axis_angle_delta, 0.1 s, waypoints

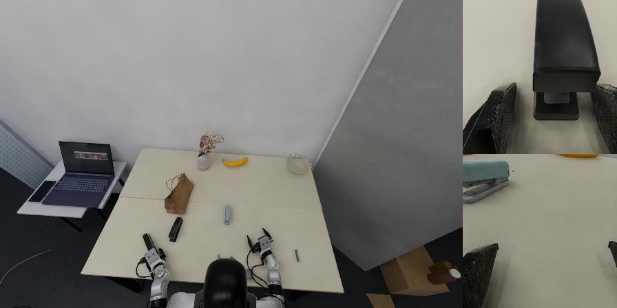R 341 -136 25, 89 42 -18, 44 -90 9, 82. L 221 363 9, 65 56 -51, 65 -76 0, 52. Camera -59 -4 1057, 68 2 -74, 5 -100 2

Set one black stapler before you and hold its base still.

left position: 0.1 0.0 -0.5; rotation: 0.68 0.71 -0.18 0.2; gripper: 5.2
